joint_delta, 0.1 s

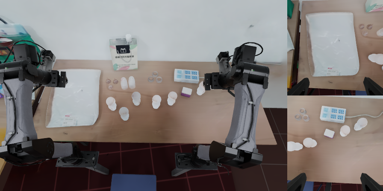R joints -13 77 101 -86 -7 -13, 276 -349 330, 48 2 -88, 3 -100 -1, 91. L joints 13 78 98 -81 4 12, 288 367 319, 49 6 -87, 1 -100 -6, 92. Camera -134 -46 914, 51 1 -86, 2 -100 -1

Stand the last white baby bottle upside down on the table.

R500500500500500500501 L506491515477523501501
